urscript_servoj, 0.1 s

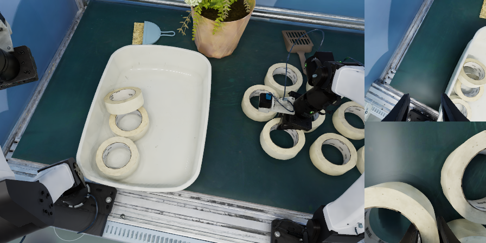R joints 8 102 64 -50 -17 -81, 302 -213 49, -1 29 -96, 100 -1 -1, 22. L joints 33 59 73 -75 2 3, 189 420 262, 43 23 -87, 49 -87 1, 42. Camera -117 -1 746, 47 9 -88, 19 -98 0
servoj([0.1427, 1.7859, 1.1134, -0.8715, -0.2915, -1.4181]) # right
rq_move(195) # right
servoj([0.5703, 1.0250, 1.2720, -1.3150, 0.0382, 0.0522]) # left
rq_move(140) # left

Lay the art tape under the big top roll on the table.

servoj([0.1375, 1.8040, 1.0938, -0.8410, -0.3020, -1.4250]) # right
rq_move(255) # right
rq_move(141) # left
